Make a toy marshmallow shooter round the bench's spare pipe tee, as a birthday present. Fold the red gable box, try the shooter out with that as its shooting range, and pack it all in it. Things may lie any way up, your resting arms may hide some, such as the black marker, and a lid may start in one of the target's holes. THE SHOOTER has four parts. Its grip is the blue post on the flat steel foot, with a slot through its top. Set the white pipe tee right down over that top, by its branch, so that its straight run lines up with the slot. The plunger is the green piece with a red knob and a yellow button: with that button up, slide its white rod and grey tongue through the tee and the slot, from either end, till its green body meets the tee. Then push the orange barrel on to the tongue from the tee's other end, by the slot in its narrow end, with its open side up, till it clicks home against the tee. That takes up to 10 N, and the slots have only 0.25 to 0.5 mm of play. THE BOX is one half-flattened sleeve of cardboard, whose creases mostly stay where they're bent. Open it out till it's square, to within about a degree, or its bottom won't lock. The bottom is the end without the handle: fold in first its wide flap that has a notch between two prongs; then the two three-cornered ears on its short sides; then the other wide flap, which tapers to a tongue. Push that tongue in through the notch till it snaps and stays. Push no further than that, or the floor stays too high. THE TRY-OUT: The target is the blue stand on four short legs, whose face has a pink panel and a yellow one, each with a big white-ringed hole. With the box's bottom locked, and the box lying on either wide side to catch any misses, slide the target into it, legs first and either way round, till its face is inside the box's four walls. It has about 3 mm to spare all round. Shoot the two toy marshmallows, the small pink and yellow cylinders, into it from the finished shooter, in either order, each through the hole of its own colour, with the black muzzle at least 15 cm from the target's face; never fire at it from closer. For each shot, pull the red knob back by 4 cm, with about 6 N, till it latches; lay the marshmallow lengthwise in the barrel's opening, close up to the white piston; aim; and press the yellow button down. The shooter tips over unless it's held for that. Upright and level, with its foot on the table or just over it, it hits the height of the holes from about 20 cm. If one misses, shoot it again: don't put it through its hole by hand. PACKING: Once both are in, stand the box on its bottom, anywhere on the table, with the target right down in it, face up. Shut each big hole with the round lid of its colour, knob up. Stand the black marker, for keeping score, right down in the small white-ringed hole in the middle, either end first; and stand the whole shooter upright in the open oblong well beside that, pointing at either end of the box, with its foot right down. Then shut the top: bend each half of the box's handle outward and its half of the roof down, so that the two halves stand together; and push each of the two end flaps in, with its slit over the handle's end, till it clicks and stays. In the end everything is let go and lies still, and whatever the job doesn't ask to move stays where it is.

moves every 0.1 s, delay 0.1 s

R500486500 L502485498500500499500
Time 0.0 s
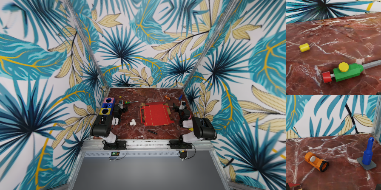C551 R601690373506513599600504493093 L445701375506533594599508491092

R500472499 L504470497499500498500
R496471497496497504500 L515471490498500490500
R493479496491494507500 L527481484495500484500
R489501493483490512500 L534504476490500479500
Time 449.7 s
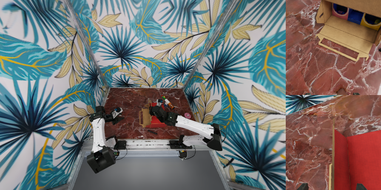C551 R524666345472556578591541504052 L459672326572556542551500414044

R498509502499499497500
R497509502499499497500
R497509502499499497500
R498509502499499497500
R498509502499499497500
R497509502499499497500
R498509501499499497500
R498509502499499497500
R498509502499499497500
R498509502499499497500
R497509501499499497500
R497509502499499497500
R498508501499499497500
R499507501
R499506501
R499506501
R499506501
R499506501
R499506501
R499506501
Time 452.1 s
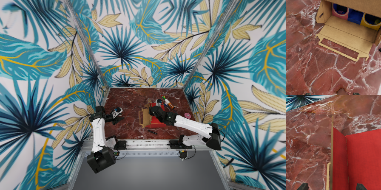C551 R524668345473557578592539504052 L459672326572556542551500414044

R500501500500500500460
R500501500500500500460
R500501500500500500468
R500501500500500500487
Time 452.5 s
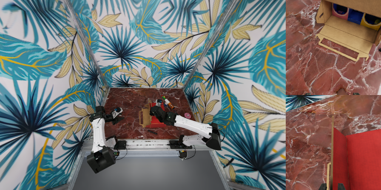C551 R524668345473557578592539504008 L459672326572556542551500414044

hold
hold
hold
hold
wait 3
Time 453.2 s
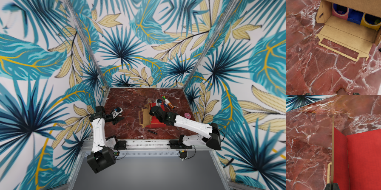C551 R523668345472557578592539504003 L459672326572556542551500414044

R500501500500500493499
R498500499501500486499
R498499500501500480499
R500499500501501476499
R505498500501502475499
R507497499501502474499
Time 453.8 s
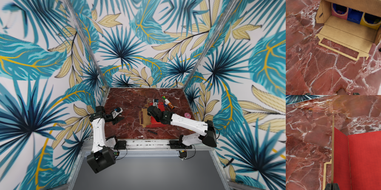C551 R520668345479559578596526506003 L459672326572556542551500414044

R510495499501502476499
R512493499501502478499
R515488499501502483499
R515484498501502487499
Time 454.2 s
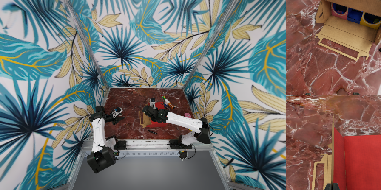C551 R519668346490562578599509506003 L459672326572556542551500414044

R515480498501502491499
R513478498501502494499
R511477498501501496499
R509475499
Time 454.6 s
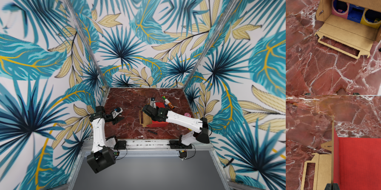C551 R521664346495562578600501505003 L459672326572556542551500414044

R509473499
R509471500
R509470500
R509469500
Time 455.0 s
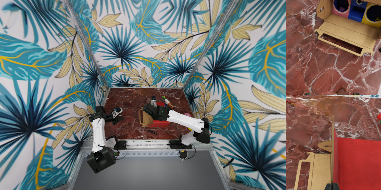C551 R523661345497563578600498505003 L459672326572556542551500414044

R509468500502501502499
R510467500502501502499
R512468500502501503499
R513469500502501503499
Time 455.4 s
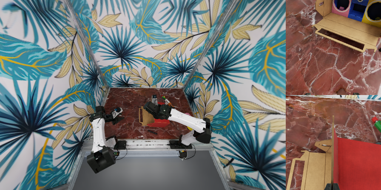C551 R525656346498563577600497505003 L459672326572556542551500414044

R515470499502500503499
R516469498502500504499
R513462497503500504499
R509457497503499505499
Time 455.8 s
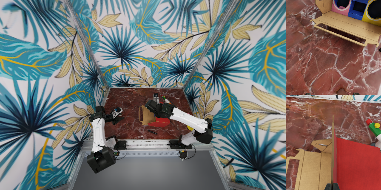C551 R528653346500564577600495504003 L459672326572556542551500414044

R503461497503493505499
R499471497503487505499
R497479497502483504499
R495482496502480504499
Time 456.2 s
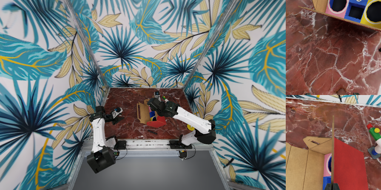C551 R529647345494564577599496511003 L459672326572556542551500414044

R493483497503478504499
R489483496503477505499
R487483497503476505499
R485482497503476506499
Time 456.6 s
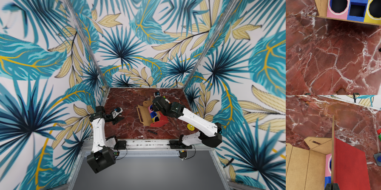C551 R529647345480565573595496530003 L459672326572556542551500414044

R485482497504476506499
R485481496504476507499
R484481495504475507499
R483480495504475507499
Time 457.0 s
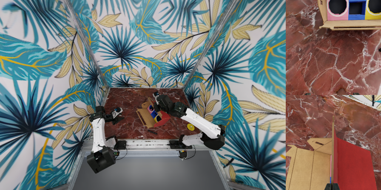C551 R527648344465567566587497549003 L459672326572556542551500414044

R482480495504474507499
R482479494504474507499
R482479493505473508499
R482478492505473508499
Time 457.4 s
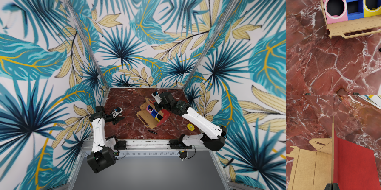C551 R526648345453568556575498566003 L459672326572556542551500414044

R481478492505473508499
R480478491504473508499
R479478491504472508499
R479477492504472508499
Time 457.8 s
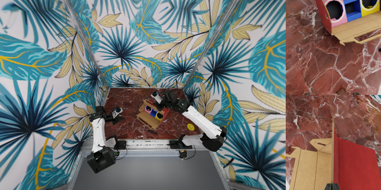C551 R524649344441568544560499580003 L459672326572556542551500414044

R480476491504472508499
R482476489504472508499
R483476488503472507499
R483476487503472507499
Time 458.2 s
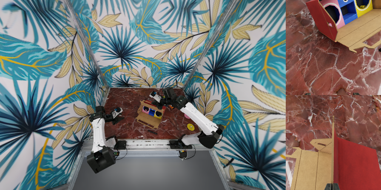C551 R521649345433567530542501591003 L459672326572555542551500414044

R483476486503471507499
R484477484502471508499
R486478484502471508499
R487479483501472507499
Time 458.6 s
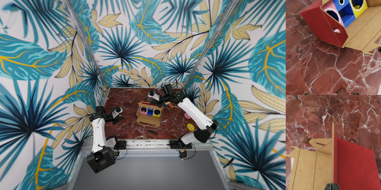C551 R518648345427567515520501598003 L459672326572555542551500414044

R489480483501478507499
R492480483501485507499
R495481483500490507499
R496480486500493507499
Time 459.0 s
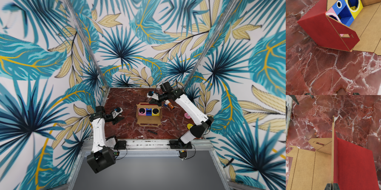C551 R516648344426567503504500600003 L459672326572555542551500414044

R495480487499494507499
R495480488499495507499
R495480489499495507499
R495480489499496507499
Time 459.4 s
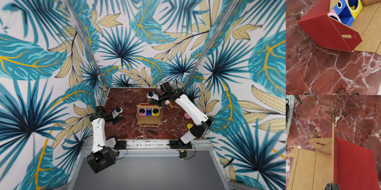C551 R517648344425567502503500600003 L459672326572555542551500414044

R495479489499496507499
R495479490499496507499
R495479490499496507499
R495479489499496507499
R495479490499496507499
R500500500500500500499
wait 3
R498494496500499502499
R496484491499497506499
R495479489499495507499
R495479489499495507499
R495479489499496507499
R495480490499496507499
R495480490499496507499
R495480490499496507499
R495480490499496507499
R495480490499496507499
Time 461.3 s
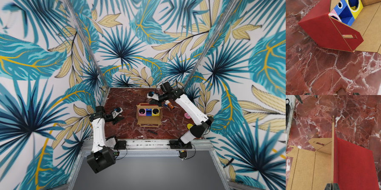C551 R517648343425567502502500600003 L459672326572555542551500414044

R495480490499496507499
R495481491500496507499
R496485493500497506499
R496489495500498504499
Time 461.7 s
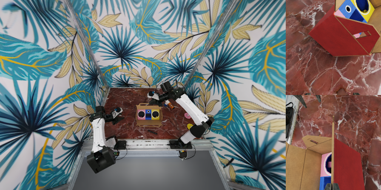C551 R516645342424564499500501600003 L459672326572555542551500414044

R497490497501499503499
R498490500502500503499
R497491501503500503499
R497491501503500503499
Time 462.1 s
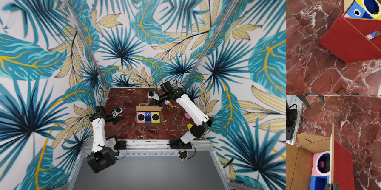C551 R516645341423564498499503600003 L459672326572555542551500414044

R497491501503500503499
R497491501503500503499
R497492501503500503499
R497492501503500503499
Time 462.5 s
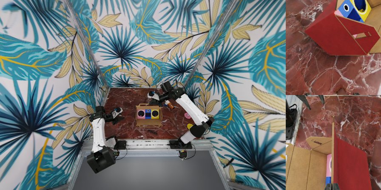C551 R516645341423564498499503600003 L459672326572555542551500414044

R497492500503500503499
R498492500503500503499
R498492500503500503499
R498492501503500503499
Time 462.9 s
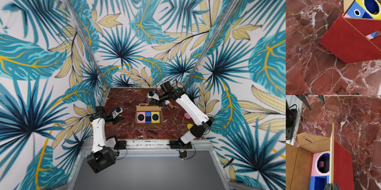C551 R516645341423564498499503600003 L459672326572555542551500414044

R498492501503500503499
R498492500502500503499
R498492500502500503499
R498493500502500502499
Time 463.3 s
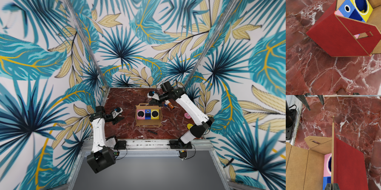C551 R516645341423564498499502600003 L459672326572555542551500414044

R498493500502500502499
R498493500502500502499
R498493500502500502499
R498493500502500502499
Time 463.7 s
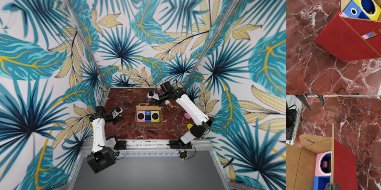C551 R516645341423564498499502600003 L459672326572555542551500414044

R498493500502500502499
R499494500
R499495500
R500496500
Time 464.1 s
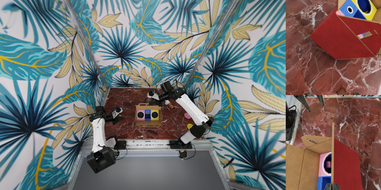C551 R515644341422563499499501600003 L459672326572555542551500414044

R500496499
R500496499
R500496499
R500497499
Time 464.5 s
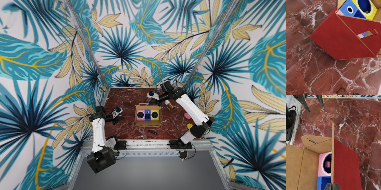C551 R515644341422563499499501600003 L459672326572555542551500414044

R500497499
R501497499
R501498499
R500503497
R500508494
R500514492
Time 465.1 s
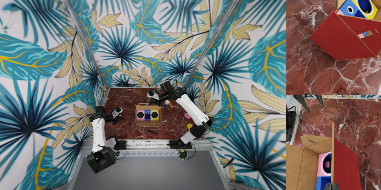C551 R515643341422562499499500600003 L459672326572555542551500414044

R500519491
R500517498
R500514504
R500510512
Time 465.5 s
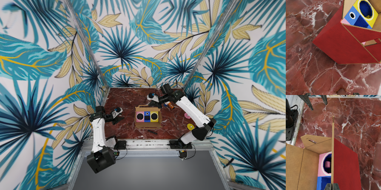C551 R515647339421562498498501600003 L459672326572555542551500414044

R501511516
R502513520
R501513523
R501513523
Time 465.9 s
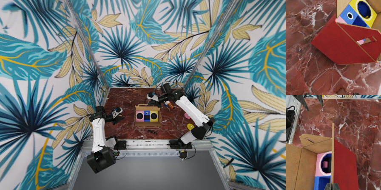C551 R514647342421561500499500600003 L459672326572555542551500414044

R500514521
R500514520
R501515519498498499499
R501515518498498499499
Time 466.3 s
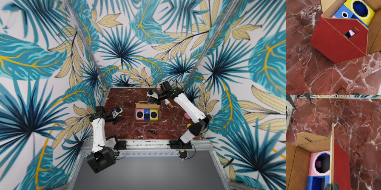C551 R514648349421561502501498600003 L459672326572555542551500414044

R501515517497498499499
R500515516497498499499
R500516516497498499499
R501516516497498499499
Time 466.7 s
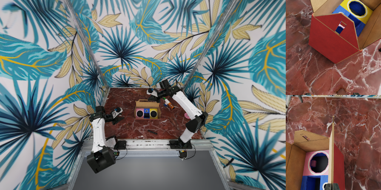C551 R514650355421561502501497600003 L459672326572555542551500414044

R501517516497498499499
R501518516496498499499
R501518516497498499499
R501516511497498499499
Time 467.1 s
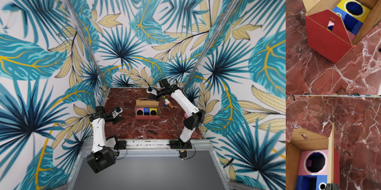C551 R514652360421561502501497600003 L459672326572555542551500414044

R502516509497498499499
R502517508496498499499
R502518509496498499499
R501517507496498499499
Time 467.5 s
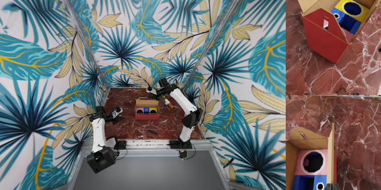C551 R514653363421561502500497600003 L459672326572555542551500414044

R501517506496498499499
R502517507496499499499
R502518508496499499499
R502518508496499499499
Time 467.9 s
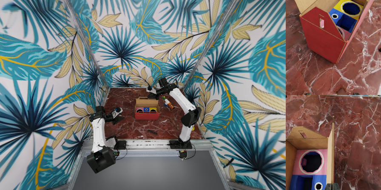C551 R514654365421561502500497600003 L459672326572555542551500414044

R502517506496499499499
R502516504496499499499
R502515503496499499499
R502515502496499499499
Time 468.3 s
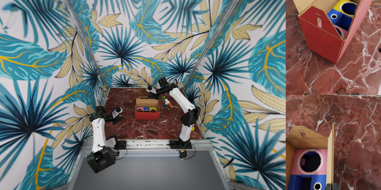C551 R514655367421561502500497600003 L459672326572555542551500414044

R502515502496498499499
R502515502496499499499
R502515502496499499499
R502515502495499499499
R502515502496499499499
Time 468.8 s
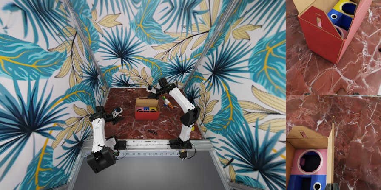C551 R514655367421561502500496600003 L459672326572555542551500414044

R502515502496499499499
R502515502496499499499
R502514502496499499499
R502515502496499499499
R501514501495499499499
R501513500495499498499
R501512499495499498499
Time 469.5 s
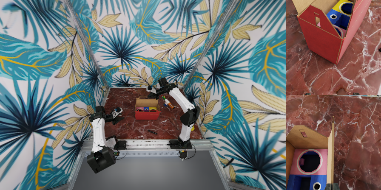C551 R514656368421561502500496600003 L459672326572555542551500414044

R502512499495499498499
R502511498496500499499
R502511498496500499499
R502511498496500499499
R502511498496499499499
R502511498496499498499
R502511498496500499499
R502511498496500499499
R502511498496500499499
R502511498496499499499
R502511498496499498499
R502511498496500498499
R502511498496500499499
R502511498496500498499
R502511498496500498499
R502511498496500498499
R502511498496500498499
R502511498496500498499
R502511498496500499499
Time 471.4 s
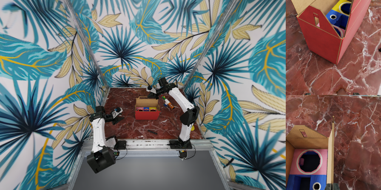C551 R514656368421561501499497600003 L459672326572555542551500414044

R502511497496500498499
R502509498496500498499
R502506499497500498499
R502506499
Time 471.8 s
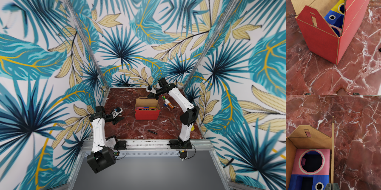C551 R514657368421561500499498600003 L459672326572555542551500414044

R502505498
R502505498
R502505499
R502505499
R502505499
R502505499
R502505499
R502504499
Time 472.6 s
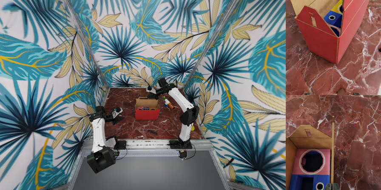C551 R514657368421561500499498600003 L459672326572555542551500414044

R502504498
R502504498
R502504499
R502504499
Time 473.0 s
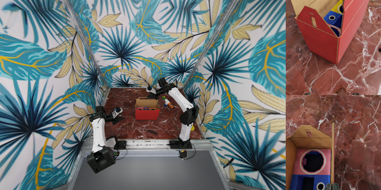C551 R514657367421561499499499600003 L459672326572555542551500414044

R502504499
R502504499
R502504499
R502504499
R502504499
R502504499
R502504499
R502504499
R502504500
R502504500
R501504500
R501504500
R501504500
R502504501
R502504501
R502504501
R501504500 L504480504500503501500
R501504500 L508460507499506501500
R501504501 L519452513499512502500
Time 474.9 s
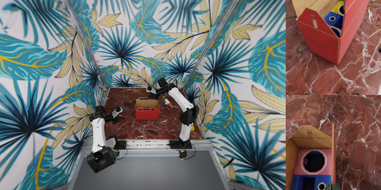C551 R514657367421561498498500600003 L459668327572555542549502413044

R502504501 L527459514496516502500
R502504501 L534478512493517503500
R501504501 L534487513493516504500
R501504501 L525494509495511504500
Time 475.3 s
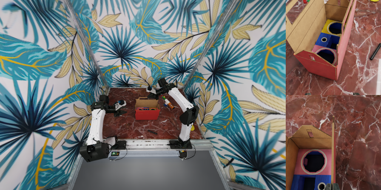C551 R514657367421561498498500600003 L469654333579556526530503405044

R501504501 L525496510497509504500
R502504501 L526498509498509504500
R501504501 L528497509499509504500
R501504501 L520498510500506504500
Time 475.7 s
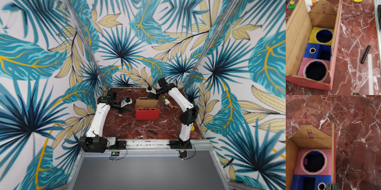C551 R514657367421561498498500600003 L480652334581558511515499401044

R501504501 L515499509500504504500
R502504501 L513499507501503503500
R502504501 L513499506501503503500
R501504501 L511500506501502503500
